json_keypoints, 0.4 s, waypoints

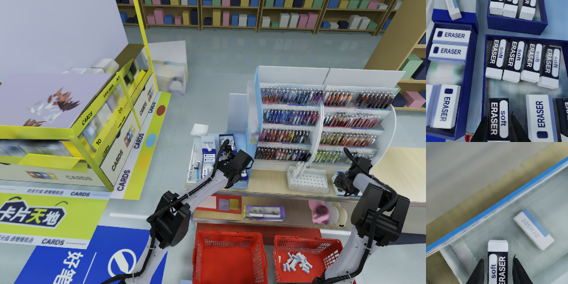R 438 -593 24, 38 -33 -86, -64 -77 1, 26. L 474 -26 111, 66 3 -75, 6 -100 1, 20. Camera -62 42 892, 68 -1 -74, -1 -100 0
{"right": {"points": [392.2, -553.8, 128.2, 452.9, -575.1, 24.3, 423.6, -610.5, 24.6]}, "left": {"points": [395.0, -30.2, 201.9, 475.0, -46.3, 111.6, 472.6, -6.0, 111.3]}}

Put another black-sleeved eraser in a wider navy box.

{"right": {"points": [392.2, -553.8, 127.4, 452.2, -575.7, 23.4, 424.0, -609.8, 23.7]}, "left": {"points": [394.6, -29.8, 200.4, 473.9, -41.0, 109.7, 472.1, -9.7, 109.6]}}
